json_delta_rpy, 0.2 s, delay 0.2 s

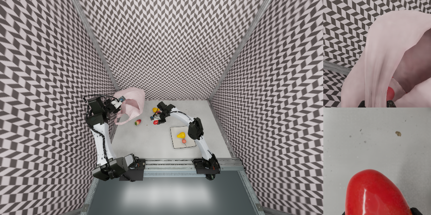R 350 108 113, -2 49 -87, 94 31 15, 51. L 352 378 413, 93 -17 -34, -37 -56 -74, 18. Camera -107 66 900, 63 0 -78, 0 -100 0

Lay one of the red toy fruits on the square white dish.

{"right": {"position": {"x": -12.1, "y": -53.8, "z": -1.0}, "rotation": {"roll": -1.7, "pitch": 0.0, "yaw": 0.5}, "grip": 0.10}, "left": {"grip": 0.00}}
